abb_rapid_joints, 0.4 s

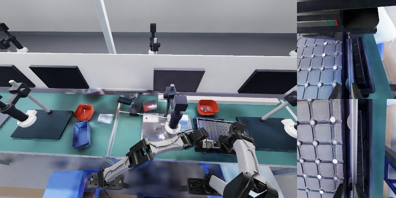R joints -27 72 51 -56 6 68, 207 -420 99, 14 -17 -98, -98 9 -15, 15. L joints -68 141 121 -18 14 27, 213 -328 101, 6 -78 -62, -97 10 -22, 15. Camera -44 27 890, 62 4 -78, 5 -100 -1
T_ROB_R: MoveAbsJ [-27.2,72.2,50.7,-56.3,6.0,68.4], vmax, fine, tool0;
T_ROB_R: g_MoveTo 14.8;
T_ROB_L: MoveAbsJ [-67.6,141.5,121.2,-18.5,13.7,26.8], vmax, fine, tool0;
T_ROB_L: g_MoveTo 14.8;

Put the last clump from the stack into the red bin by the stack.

T_ROB_R: MoveAbsJ [-27.7,70.5,50.1,-54.9,5.3,67.0], vmax, fine, tool0;
T_ROB_R: g_MoveTo 0.0;
T_ROB_L: MoveAbsJ [-67.5,142.1,121.4,-17.2,15.0,25.5], vmax, fine, tool0;
T_ROB_L: g_MoveTo 0.0;
